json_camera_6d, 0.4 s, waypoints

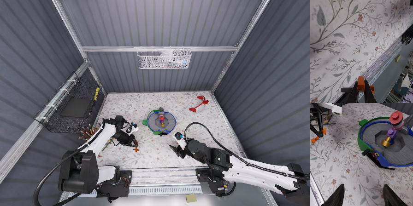R 117 244 632, -63 -8 77, 66 -58 48, 59. L -125 278 675, 62 63 47, 72 -21 -66, 7. Camera 792, -1 -64 -77
{"right": {"position": [0.117, 0.244, 0.632], "rotation": [-0.408, -0.812, -0.418, 0.659, -0.579, 0.480], "gripper": 0.059}, "left": {"position": [-0.125, 0.278, 0.675], "rotation": [0.316, -0.750, 0.581, 0.719, -0.210, -0.663], "gripper": 0.007}}

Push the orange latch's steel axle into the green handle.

{"right": {"position": [0.117, 0.244, 0.632], "rotation": [-0.408, -0.812, -0.417, 0.659, -0.578, 0.481], "gripper": 0.060}, "left": {"position": [-0.118, 0.247, 0.678], "rotation": [0.409, -0.893, 0.188, 0.494, 0.043, -0.868], "gripper": 0.000}}
